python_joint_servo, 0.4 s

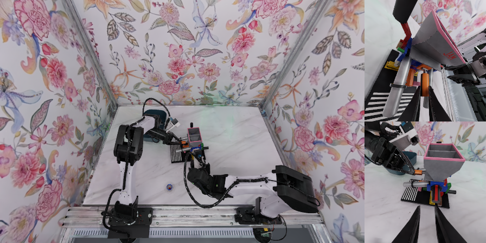R joints 72 89 41 8 51 33, 232 -1 133, 89 22 -41, 24 -97 0, 27. L joints -11 126 91 -69 70 57, 342 80 124, -25 -91 -34, -71 -6 70, 16. Camera -124 71 882, 63 -1 -77, 0 -100 1
right.servo_j([1.262, 1.548, 0.711, 0.140, 0.892, 0.577])
right.gripper.move(0.027)
left.servo_j([-0.184, 2.203, 1.595, -1.207, 1.225, 1.001])
left.gripper.move(0.016)

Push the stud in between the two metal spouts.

left.servo_j([-0.175, 2.211, 1.606, -1.233, 1.222, 1.015])
left.gripper.move(0.000)
